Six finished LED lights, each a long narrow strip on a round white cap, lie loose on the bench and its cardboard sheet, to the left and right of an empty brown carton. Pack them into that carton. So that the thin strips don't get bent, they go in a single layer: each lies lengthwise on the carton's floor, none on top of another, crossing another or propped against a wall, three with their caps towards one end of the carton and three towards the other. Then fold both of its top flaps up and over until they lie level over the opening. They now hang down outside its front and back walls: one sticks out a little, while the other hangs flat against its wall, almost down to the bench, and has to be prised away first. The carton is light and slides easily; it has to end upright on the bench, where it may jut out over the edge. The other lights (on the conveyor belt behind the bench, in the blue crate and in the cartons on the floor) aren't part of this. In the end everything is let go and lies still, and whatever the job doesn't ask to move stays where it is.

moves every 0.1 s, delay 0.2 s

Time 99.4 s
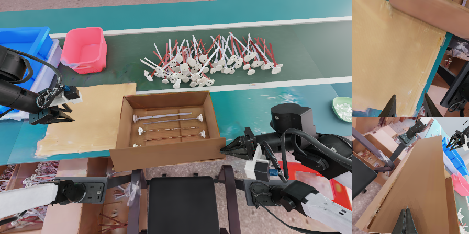C568 R534608264411544487461441571000 L404606295520598506539498408035

R496511526505504494500 L505486500505501497500
R497511523504505495500 L505486500505500497500
R497510521503504495500 L504487501505500497500
R498507517502504496500 L503490500504500498500
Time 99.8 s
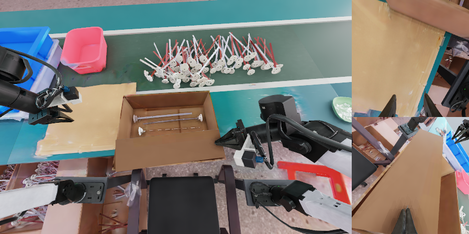C568 R533612270414550489457442569000 L405605295521598506537498407035

R498506515502504496500 L501495500
R497504513502504497500
R497506511500504496500
R497508509499505496500
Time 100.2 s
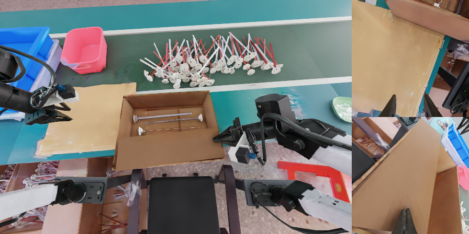C568 R532616274416553493457441569000 L406602295523597510537501407035

R497510508499505496500
R498509507498505496500
R501510504496504496500
R501509503496503497500
